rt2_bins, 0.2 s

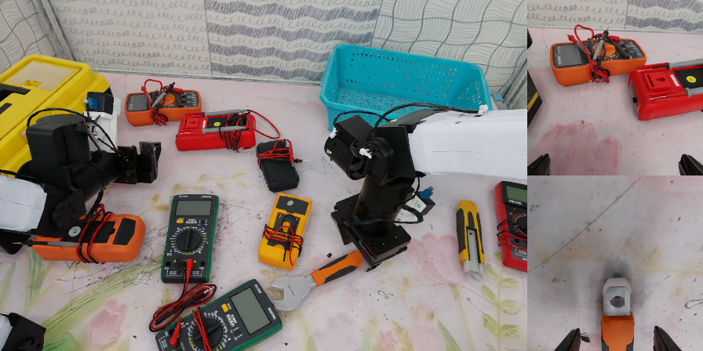R 232 -143 36, -3 0 -100, -86 -51 2, 54. L 383 273 92, 91 -10 -41, -8 -99 8, 93. Camera -71 -1 560, 66 4 -75, 8 -100 1

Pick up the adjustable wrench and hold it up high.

0 128 128 123 128 128 128 106 128 128 128 128 128 128 0
